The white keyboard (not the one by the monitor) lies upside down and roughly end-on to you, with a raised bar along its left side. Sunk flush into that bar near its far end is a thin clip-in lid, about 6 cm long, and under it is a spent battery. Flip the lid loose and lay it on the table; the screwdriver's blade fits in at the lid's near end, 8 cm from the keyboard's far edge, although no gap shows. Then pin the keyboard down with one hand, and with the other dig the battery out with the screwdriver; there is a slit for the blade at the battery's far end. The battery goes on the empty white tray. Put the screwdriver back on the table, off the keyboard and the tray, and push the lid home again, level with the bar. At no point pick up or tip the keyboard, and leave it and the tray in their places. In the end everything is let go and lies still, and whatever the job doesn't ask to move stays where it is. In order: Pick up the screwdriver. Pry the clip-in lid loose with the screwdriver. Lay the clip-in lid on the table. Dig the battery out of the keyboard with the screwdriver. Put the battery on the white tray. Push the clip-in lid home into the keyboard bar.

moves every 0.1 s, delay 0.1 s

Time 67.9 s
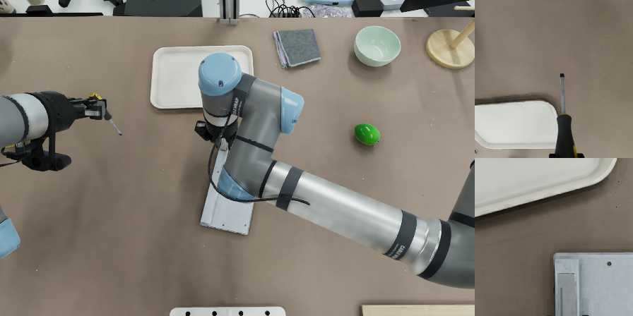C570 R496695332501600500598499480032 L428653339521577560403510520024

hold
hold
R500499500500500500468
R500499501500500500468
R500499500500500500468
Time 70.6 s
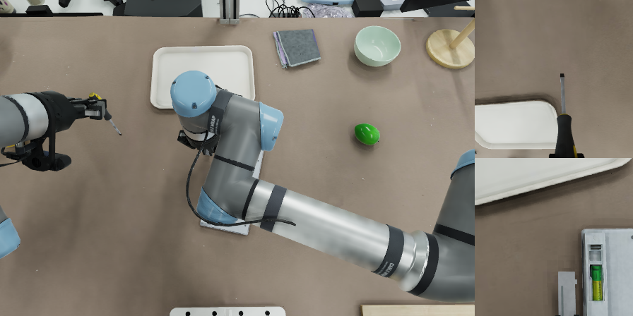C570 R486692326501600508598500480015 L428653339521577560403510520024

R489504493502500499490
R490506494
R491507495502500499490
R492508496
R494506496
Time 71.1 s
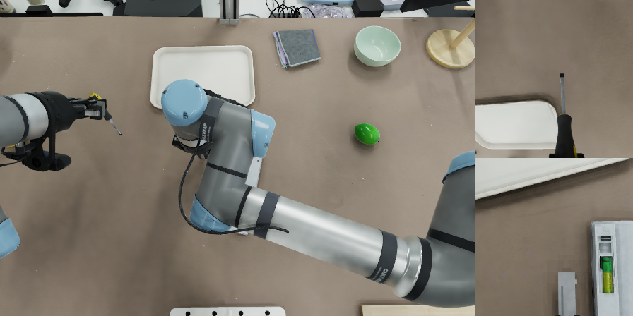C570 R483693325502600510598500480015 L428653339521577560403510520024

R495507497
R496507498
R497507498
R498507499
R498507499
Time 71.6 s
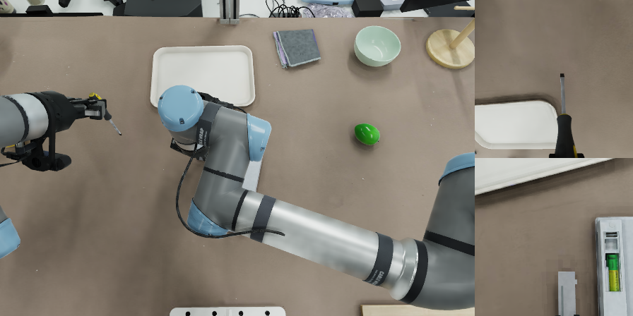C570 R482695324502599511598500480015 L428653339521577560403510520024

R498507499
R498505499
R498505499
R499505499
R499505499
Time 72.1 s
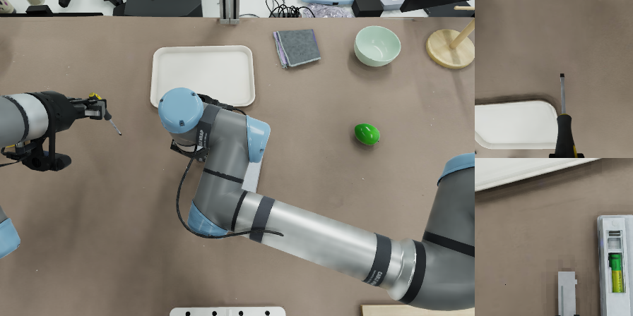C570 R482696324502599511598500480015 L428653339521577560403510520024

R499505499
R499505499
R499505499
R499505499
R498504499
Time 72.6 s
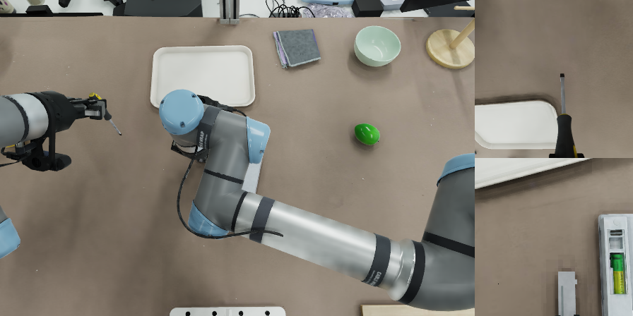C570 R482698324502599511598500480015 L428653339521577560403510520024

R498504499
R498505499
R499504499
R499504499
R499503499
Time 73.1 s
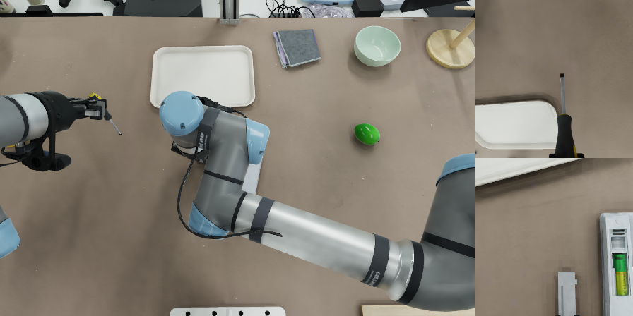C570 R482699324502599511598500480015 L428653339521577560403510520024

R499502499
R499501499
hold
hold
R499500499501500500514
R499500499501500500513
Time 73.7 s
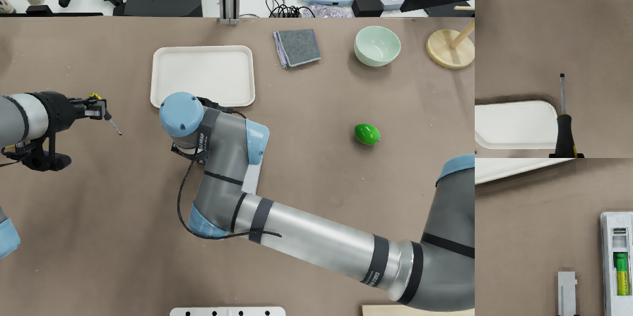C570 R482699324502599511598500480015 L428653339521577560403510520024

R500500500500500500513
R500500500500500500513
R502487499500500500511
R504474499
R517463496500500500472
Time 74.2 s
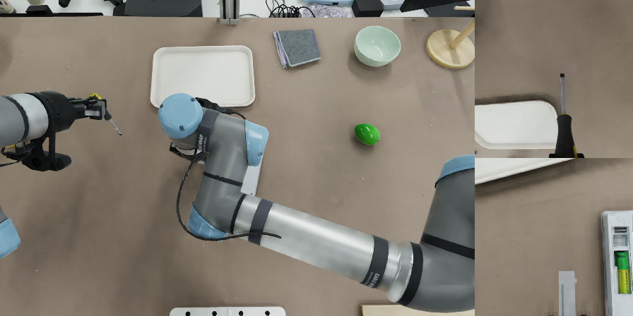C570 R481699323502599511598500480028 L428653339521577560403510520024

R530457494500500500472
R544454491500500500472
R553452488
R544463491500500500482
R533475494
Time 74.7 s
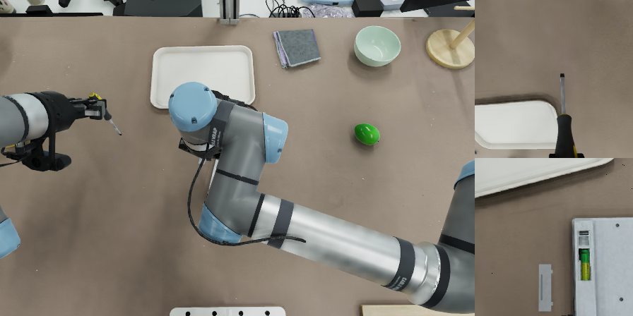C570 R489686321502599511598500481002 L428653339521577560403510520024

R520486497
R512493499
R507497501
R505499501
R503500502
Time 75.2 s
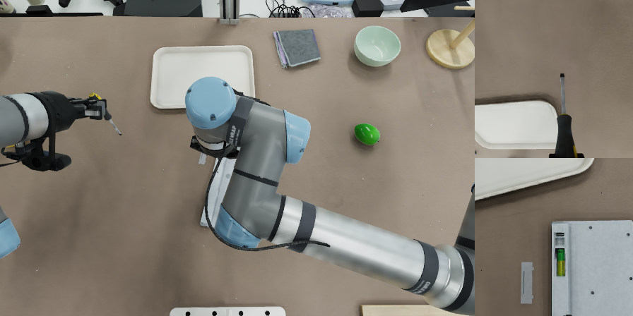C570 R495681319502599511598500481000 L428653339521577560403510520024

R502500501
hold
hold
R501504500500500501500
R506511499499501505500
R513521498499500509500
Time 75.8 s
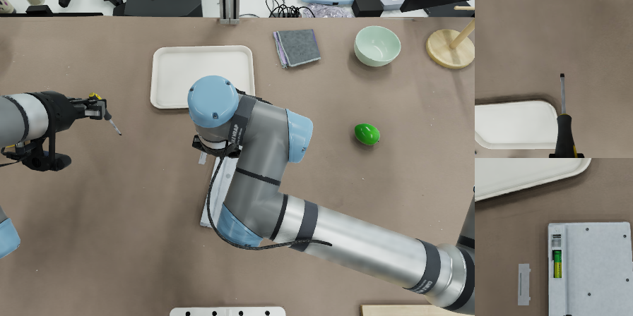C570 R496681320502599511598500480000 L428653339521577560403510520024

R522530496498500515500
R531535493497500519500
R539536489497499521500
R543531486496499522500
R542524484497498520500
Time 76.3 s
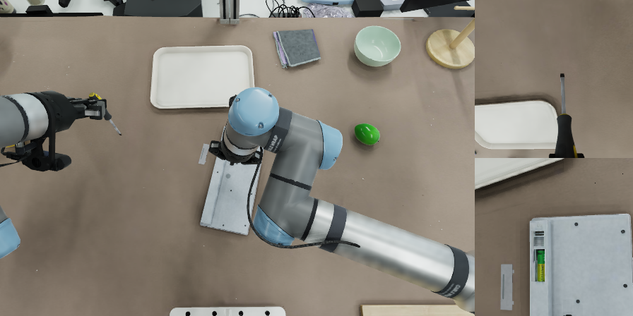C570 R504690319487599509597514480000 L428653339521577560403510520024

R535516486497498516500
R524510489498499511500
R514505493499499506500
R507502496500500503500
R502501498
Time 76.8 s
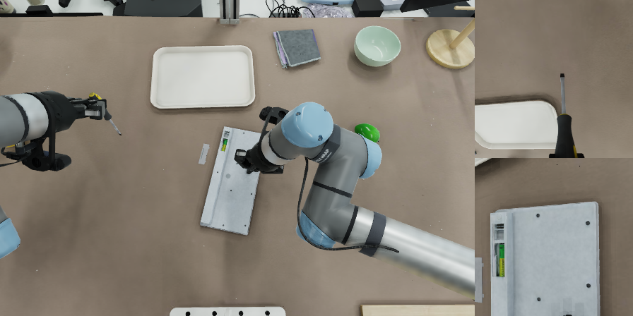C570 R513695315472596506594528481000 L428653339521577560403510520024

hold
hold
hold
hold
hold
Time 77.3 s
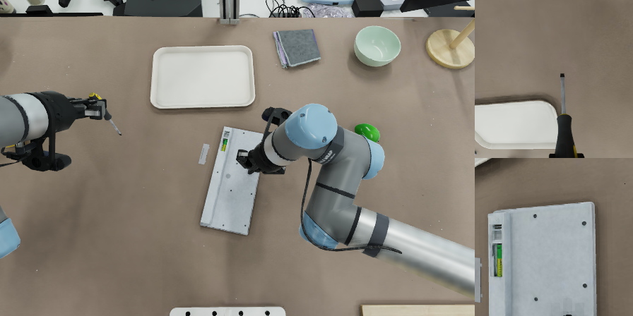C570 R514696315472596506594529481000 L428653339521577560403510520024

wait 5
L512503503
L543509508
L584515512
L621517513
L605514509
L611509505
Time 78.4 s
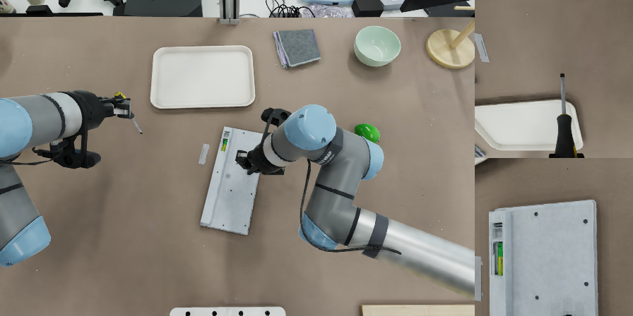C570 R513696315472596506594529481000 L444655342521577560403511520024

L593505501
L568503499
L544501499
L524501499
L512501499
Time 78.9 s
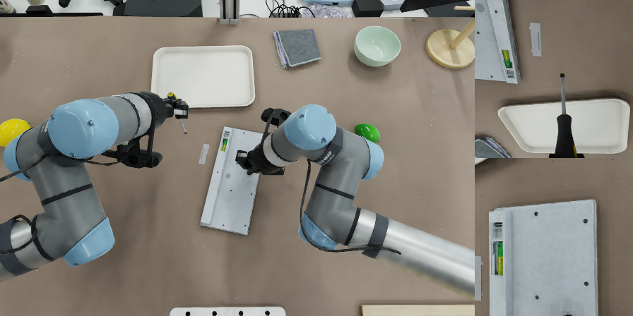C570 R513696315472596506594529481000 L468657342521577560403511520024

L505501500
L502501500
hold
hold
L523508503
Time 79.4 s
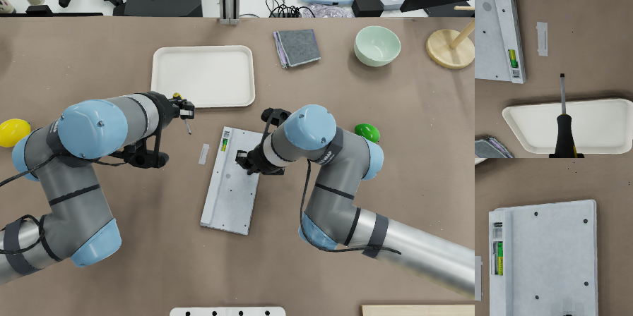C570 R513696315472596506594529481000 L471657342521577560403510520024

L568520506
L592524506
L582521505
L559513503
L534507501
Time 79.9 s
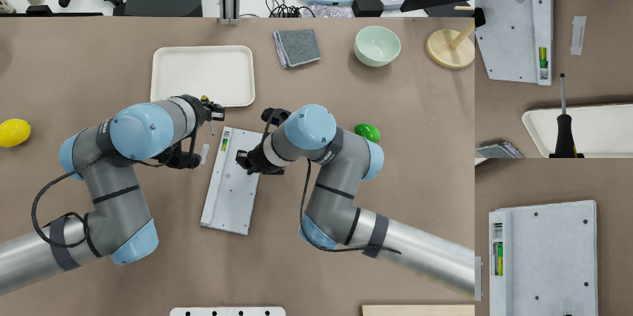C570 R514696315472596506594529481000 L488662344521577560403510520024

L516503500
L507501500
L503501500
hold
hold
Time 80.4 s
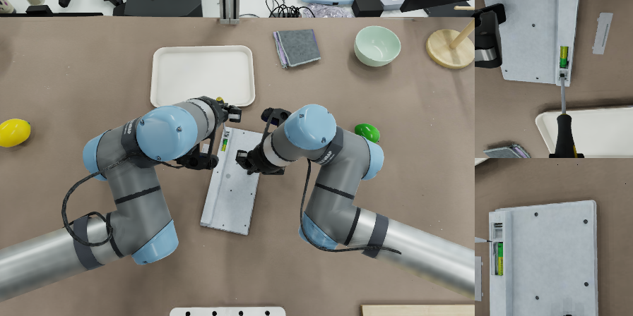C570 R514696315472596506594529481000 L495664344521577560403510520024

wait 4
R500501500 L499501500
R500502500 L499502500
R500503500 L499503500
R500503499 L500503500
R500503499 L500504500
R499503499 L500505500
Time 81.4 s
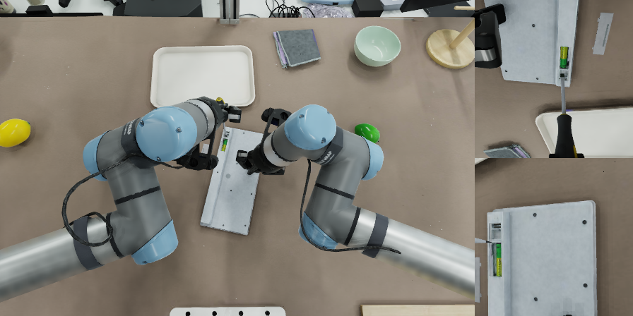C570 R514696315472596506594529481000 L495664344521577560403511520024

R499503499 L500505500
R499504498 L500505499
R499504498 L500505499
R498503498 L500505499
R498502498 L500504500
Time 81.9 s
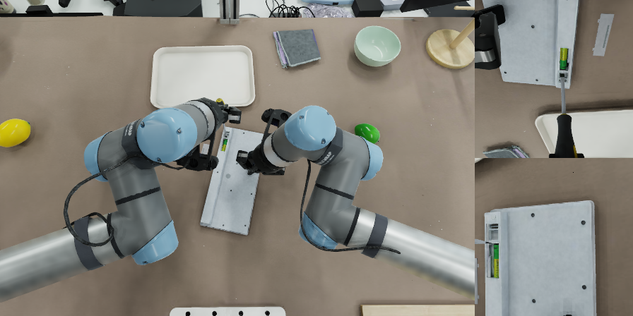C570 R514697315472596506594529481000 L495665344521577560403511520024

R498501498 L500503500
R498500498 L500502500
R498500498
R498500498
R498500498
R498500498
R498500498
R498500498
R498500498
R498500498
R498500498 L501500500
R498500498 L501502500
R498500498 L501502500
R498500498 L500502500
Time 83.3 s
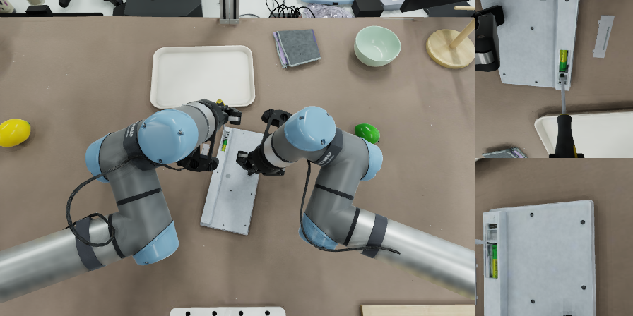C570 R514697315472596506594529481000 L495666344521577560403510520024

R498500498 L500502500
R498500498 L500502500
R498500498 L500503500
R498500498 L500503500
R498500498 L500503500
R498500498 L500503500
R498500498 L500503500
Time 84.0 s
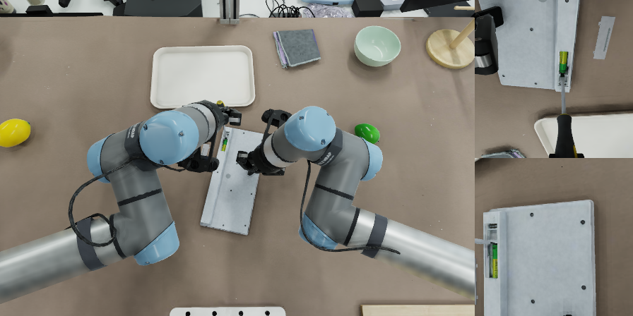C570 R514697315472596506594529481000 L495667344521577560403510520024

R498500498 L500503499
R498500498 L500503499
R498500498 L500503499
R498500498 L500503499
R498500498 L499502500
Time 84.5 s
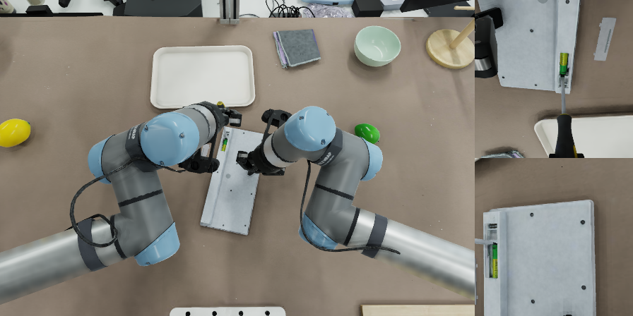C570 R514697315472596506594529481000 L495668344521577560403510520024

R498500498
R498500498
R498500498
R498500498
R498500498
R498500498
R498500498
R498500498
R498500498 L500500499
R498500498
R498500498 L500498499
R498500498 L500496498
R498500498 L500494498
R498500498 L500493498
R498500498 L500493498
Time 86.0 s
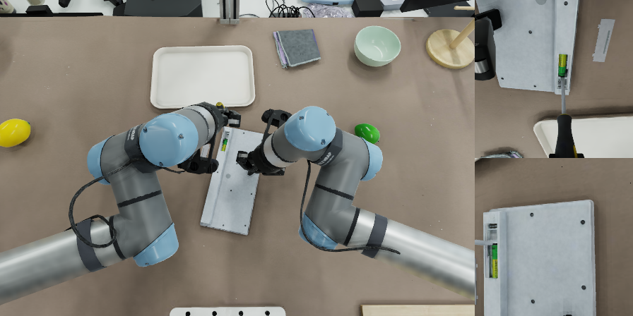C570 R514697315472596506594529481000 L495668343521577560403510520024

R498500498 L500493498
R498500498 L500492497
R498500498 L500492497
R498500498 L500492497
R498500498 L500492497
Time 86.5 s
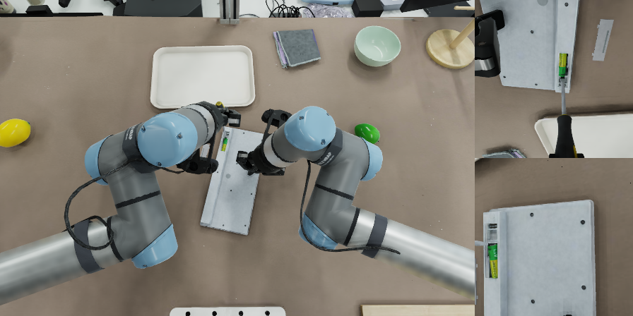C570 R514697315472596506594529481000 L495666343521577560403510520024

R498500498 L500493497
R498500498 L499493496
R498500498 L499493496
R498500498 L499493496
R498500498 L500493495
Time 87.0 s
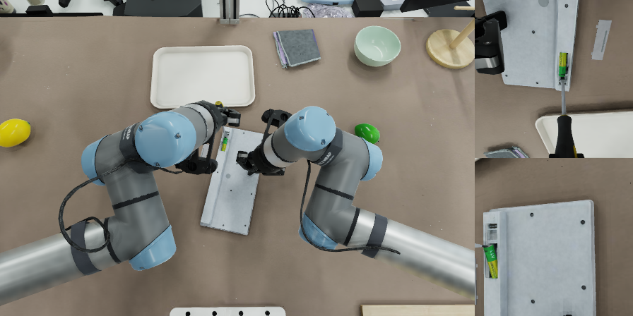C570 R514697315472596506594529481000 L494664342521577560403510520024

R498500498 L500494495
R498500498 L500494494
R498500498 L500494494
R498500498 L500495494
R498500498 L500495494
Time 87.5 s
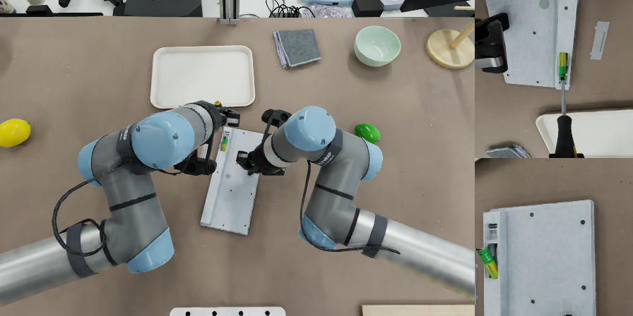C570 R514697315472596506594529481000 L494662341521577561403510520023

R498500498 L500495493
R498500498 L500495493
R498500498 L499496493
R498500498 L499496493
R498500498 L499497493
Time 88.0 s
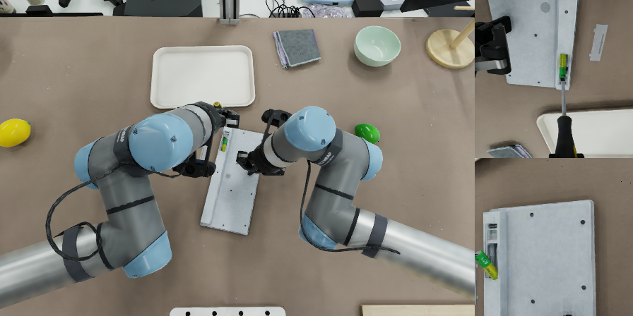C570 R514697315472596506594529481000 L494661339521577561403510520024

R498500498 L500497493
R498500498 L500497494
R498500498 L500498495
R498500498 L500497496
R498500498 L500496497
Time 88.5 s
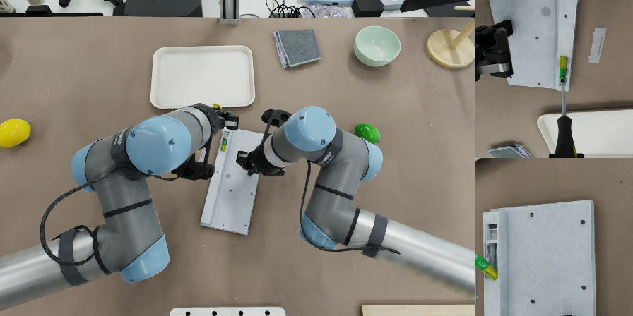C570 R514697315472596506594529481000 L493660338521577561403510520024

R498500498 L501495498
R498500498 L501494499
R498500498 L501494499
R498500498 L501493499
R498500498 L501494500
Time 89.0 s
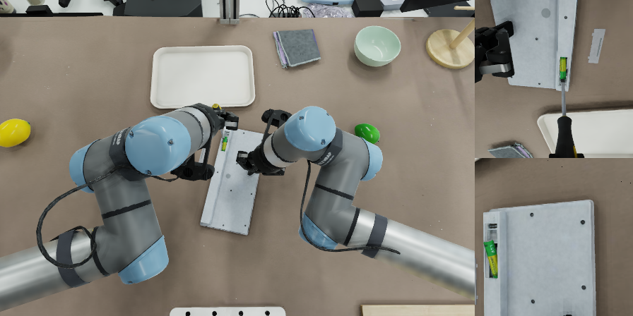C570 R514697315472596506594529481000 L493659337520577560403510520024

R498500498 L501495500
R498500498 L501496500
R498500498 L501497500
R498500498 L501497500
R498500498 L501497500
R498500498 L501498501
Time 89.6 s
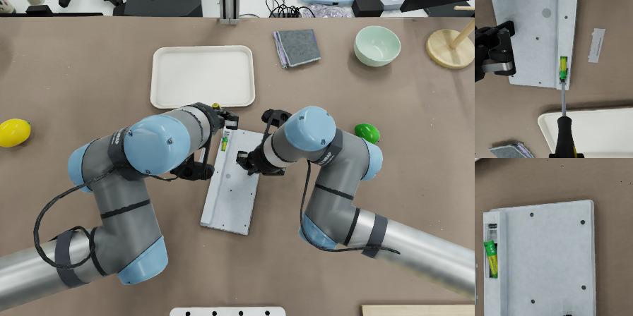C570 R514697315472596506594529481000 L493658337521577560403510520024

R498500498
R498500498
R498500498
R498500498
R498500498
R498500498 L499509494499499500490
R498500498 L497524482497499501490
R498500498 L496531476496499501490
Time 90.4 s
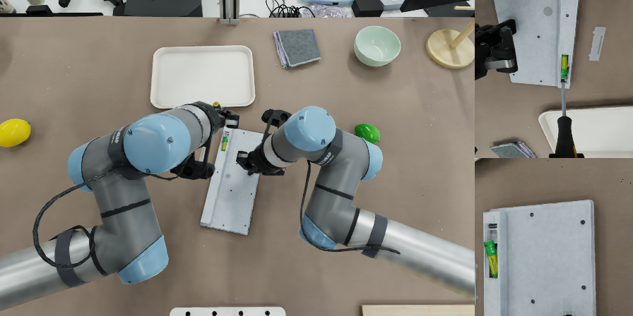C570 R514697315472596506594529481000 L494658337521577560403511520024

R498500498 L496529478497500501490
R498500498 L497521484
R498500498 L498513490
R498500498 L499507495
R498500498 L499505497
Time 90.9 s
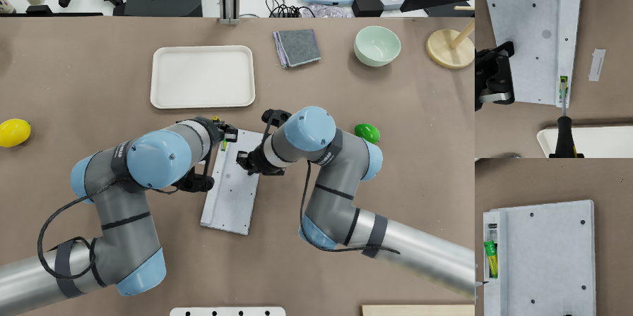C570 R514697315472596506594529481000 L493664332520579558402510520023

R498500498 L499503498
R498500498
R498500498
R498500498
R498500498
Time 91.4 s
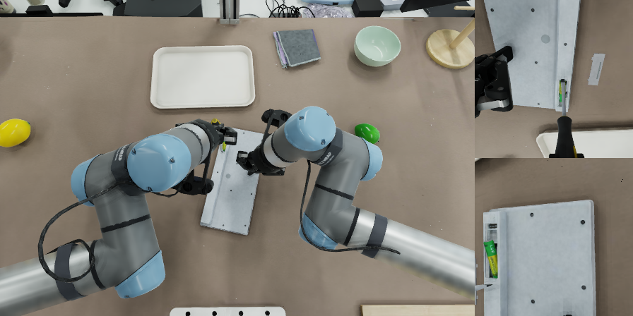C570 R514697315472596506594529481000 L493665331520579558402510520024

R498500498
R498500498
R498500498
R498500498
R498500498
R498500498
R498500498 L500500501
R498500498 L501501500
R498500498 L501502500
R498500498 L501503500
R498500498 L500504500
R498500498 L500504500
R498500498 L500504499
R498500498 L500505499
R498500498 L500505499
R498500498 L500505499
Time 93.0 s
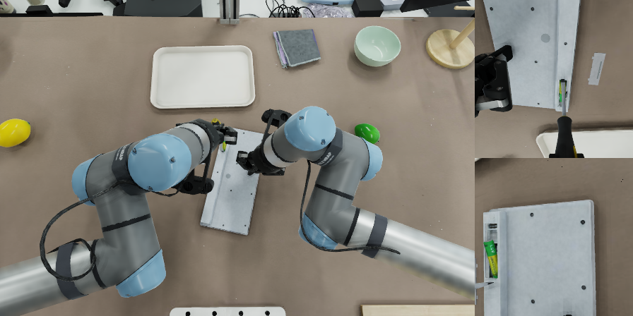C570 R514697315472596506594529481000 L493666331520579558402510520023

R498500498 L500506499
R498500498 L500506499
R498500498 L500506499
R498500498 L500506499
R498500498 L500505499
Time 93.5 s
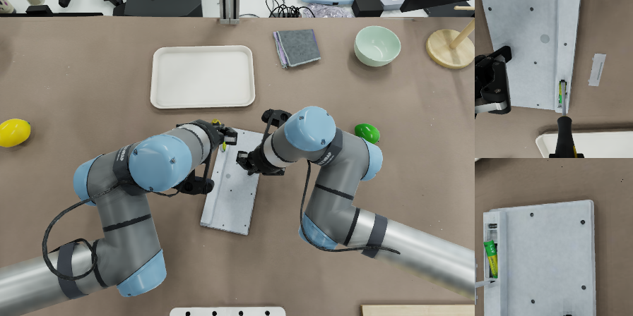C570 R514697315472596506594529481000 L493667332520579558402510520023

R498500498 L500505498
R498500498 L500505498
R498500498 L500505498
R498500498 L500504499
R498500498 L500504499
R498500498 L500503499
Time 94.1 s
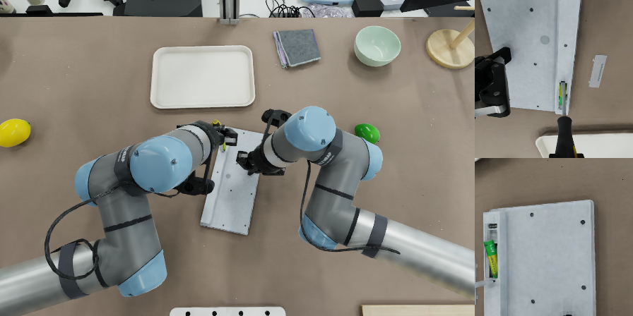C570 R514697315472596506594529481000 L493668332520579558402510520023

R498500498 L500503499
R498500498 L500502499
R498500498 L500502499
R498500498
R498500498
R498500498
R498500498
R498500498
R498500498 L500499501
R498500498 L500499503
R498500498 L500499505
R498500498 L501498508
R498500498 L502498510
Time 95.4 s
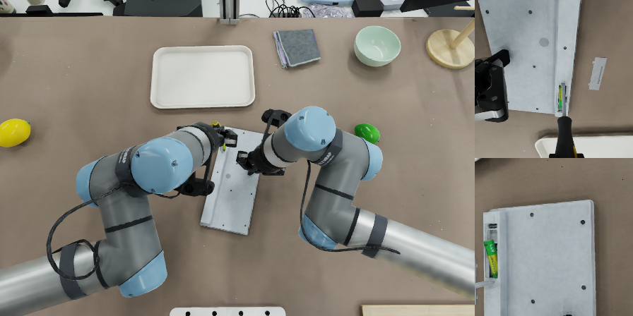C570 R514697315472596506594529481000 L493669332520579558402510520023

R498500498 L503497511
R498500498 L503497512
R498500498 L503497513
R498500498 L503497512
R498500498 L503497512
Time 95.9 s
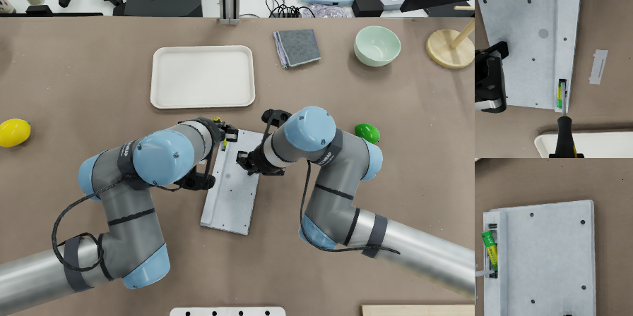C570 R514697315472596506594529481000 L493668334520579558402510520024

R498500498 L502497510
R498500498 L502497509
R498500498 L502496508
R498500498 L502495507
R498500498 L502494506
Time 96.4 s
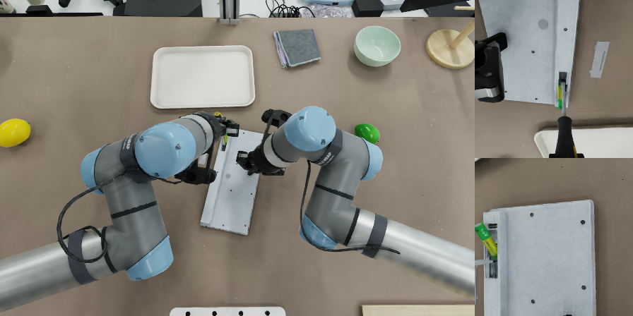C570 R514697315472596506594529481000 L494668337520579558402510520024

R498500498 L502494506
R498500498 L501494505
R498500498 L501494504
R498500498 L501494504
R498500498 L501494504
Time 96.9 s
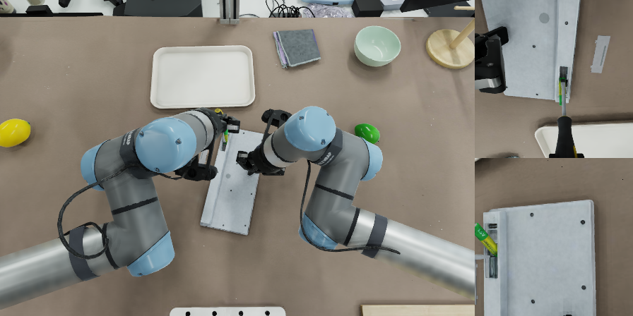C570 R514697315472596506594529481000 L494667339520579558402510520024

R498500498 L501494503
R498500498 L501495503
R498500498 L501495501
R498500498 L501494499
R498500498 L500492498
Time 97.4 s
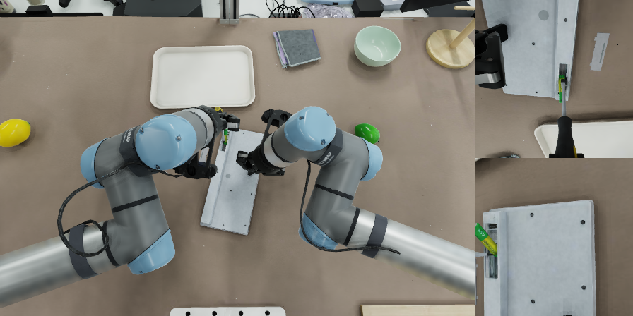C570 R514697315472596506594529481000 L494666339520579558402510519024

R498500498 L500490496
R498500498 L500491497
R498500498 L500494497
R498500498 L500496498
R498500498 L500497499
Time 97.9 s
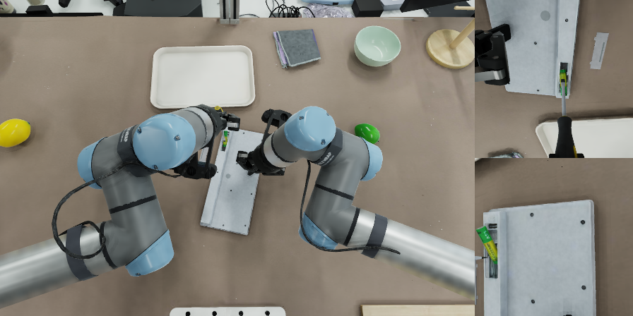C570 R514697315472596506594529481000 L494664338520579558402510520024

R498500498 L500498499
R498500498
R498500498
R498500498
R498500498
R498500498
R498500498
R498500498 L499502496502499499490
R498500498 L499503492505499499490
R498500498 L499502492505499499490
R498500498 L499502490507499498490
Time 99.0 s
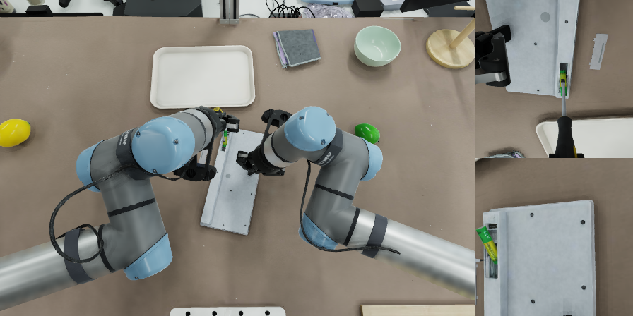C570 R514697315472596506594529481000 L494664338520578559402510519024

R498500498 L499502490507499498490
R498500498 L498502490507499498490
R498500498 L498502490507499498490
R498500498 L498502490507499498490
R498500498 L499502490507499498490
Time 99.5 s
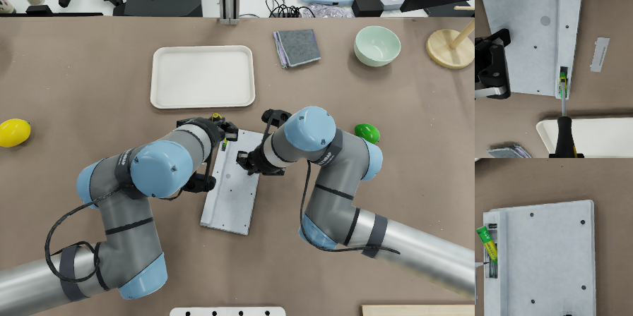C570 R514697315472596506594529481000 L493664334520573565402510519024

R498500498 L499502491506500499490
R498500498 L499502492506500499490
R498500498 L499502493505500499490
R498500498 L499502493505500499490
R498500498 L499501494505499499490
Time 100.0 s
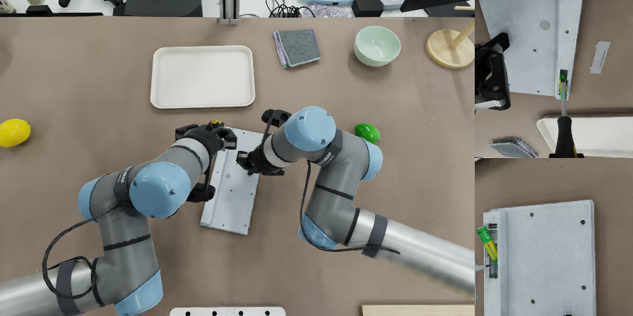C570 R514697315472596506594529481000 L493665332521569570402510519024

R498500498 L499501495504499499490
R498500498 L499501495504499499490
R498500498 L500501496503500499490
R498500498 L500501496
R498500498 L500501496502500499490
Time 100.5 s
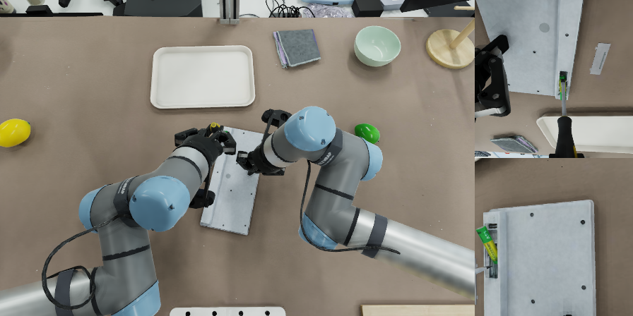C570 R514697315472596506594529481000 L492665330521566573402510519024

R498500498 L500501497502500499490
R498500498 L499501497503500499490
R498500498 L499501497
R498500498 L499501497503499499490
R498500498 L499502496
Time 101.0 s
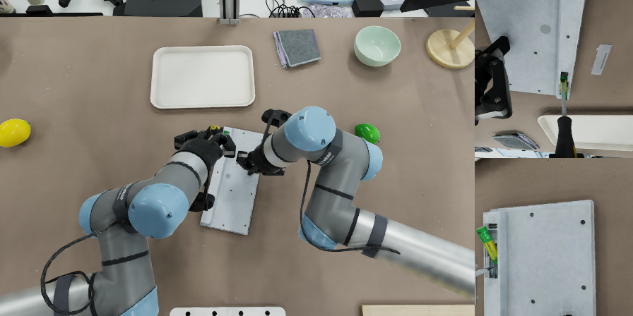C570 R514697315472596506594529481000 L492665329522563574403511520024

R498500498 L499502496503499500490
R498500498 L499502496
R498500498 L499502497
R498500498 L499502498
R498500498 L499502499
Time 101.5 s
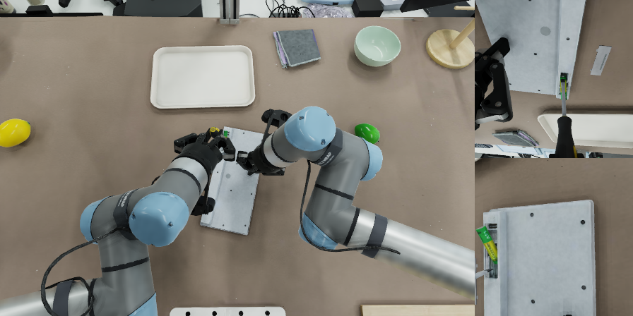C570 R514697315472596506594529481000 L492666328521561576402510519024

R498500498
R498500498
R498500498
R498500498
R498500498
R498500498
R498500498
R498500498 L501501500
R498500498 L501502500
R498500498 L501504500
R498500498 L501505500
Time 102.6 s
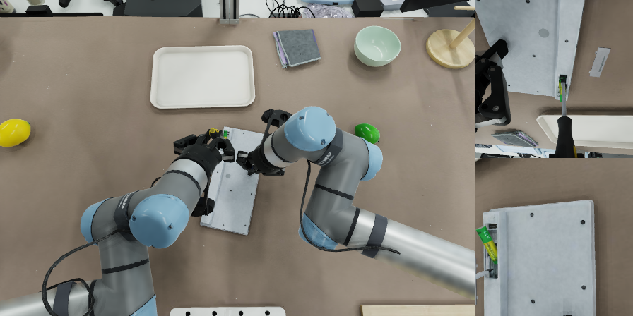C570 R514697315472596506594529481000 L492666328521561576402510519024

R498500498 L502505500
R498500498 L502505501
R498500498 L502504502
R498500498 L502503502
R498500498 L502501503
